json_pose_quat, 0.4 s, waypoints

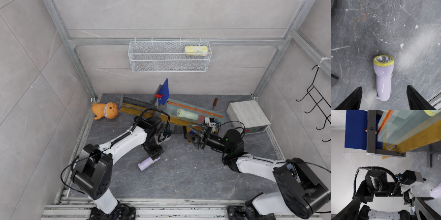R 299 -40 239, 44 90 4, 1 4 -100, 80. L 268 129 97, 8 -9 -99, -78 -62 0, 68. Camera -114 72 896, 63 0 -77, -1 -100 0
{"right": {"position": [0.299, -0.040, 0.239], "rotation": [0.702, -0.675, 0.160, -0.160], "gripper": 0.080}, "left": {"position": [0.268, 0.129, 0.097], "rotation": [0.025, 0.899, -0.434, 0.055], "gripper": 0.068}}

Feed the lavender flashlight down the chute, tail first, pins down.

{"right": {"gripper": 0.081}, "left": {"position": [0.276, 0.121, 0.026], "rotation": [0.027, 0.895, -0.441, 0.058]}}
